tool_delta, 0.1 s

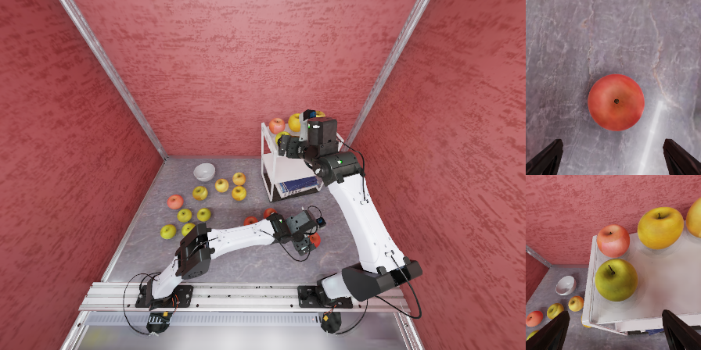R 106 384 470, -28 43 86, 95 24 19, 90. L 184 707 250, 53 82 18, 33 0 -94, 90. Camera 799, 1 77 64, 100 -1 0

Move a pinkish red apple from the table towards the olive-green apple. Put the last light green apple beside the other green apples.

R501500514500500500501 L502502519501501501501
